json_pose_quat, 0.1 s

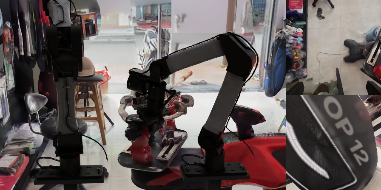R 127 -36 1029, 21 8 -97, 52 -85 4, 0. L 275 275 1250, 49 1 -87, 1 -100 -1, 92. Camera -967 62 1501, 95 -6 -29, -6 -100 1
{"right": {"position": [0.127, -0.036, 1.029], "rotation": [0.009, -0.956, -0.271, -0.111], "gripper": 0.000}, "left": {"position": [0.275, 0.275, 1.250], "rotation": [0.007, -0.968, -0.001, -0.252], "gripper": 0.092}}

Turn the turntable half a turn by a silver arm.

{"right": {"position": [0.152, 0.012, 1.045], "rotation": [0.044, -0.937, -0.312, -0.148]}, "left": {"position": [0.275, 0.275, 1.251]}}
